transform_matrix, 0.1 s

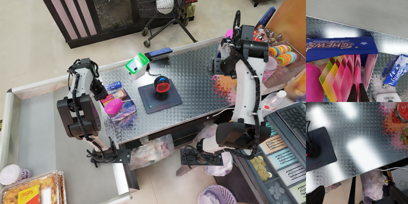R 305 -269 305, 45 -1 -89, 0 -100 1, 87. L 287 286 107, 9 -10 -99, 83 55 2, 3. Camera -162 14 845, 50 1 -87, 1 -100 0
right matrix: 0.893 0.001 0.451 0.305 0.006 -1.000 -0.010 -0.269 0.451 0.012 -0.893 0.305; gripper: 0.087
left matrix: -0.543 0.834 0.093 0.287 0.829 0.551 -0.097 0.286 -0.132 0.024 -0.991 0.107; gripper: 0.003

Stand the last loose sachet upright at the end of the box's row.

right matrix: 0.893 0.001 0.451 0.305 0.006 -1.000 -0.010 -0.269 0.451 0.012 -0.892 0.305; gripper: 0.088
left matrix: -0.558 0.825 0.091 0.286 0.819 0.565 -0.096 0.289 -0.130 0.021 -0.991 0.102; gripper: 0.001
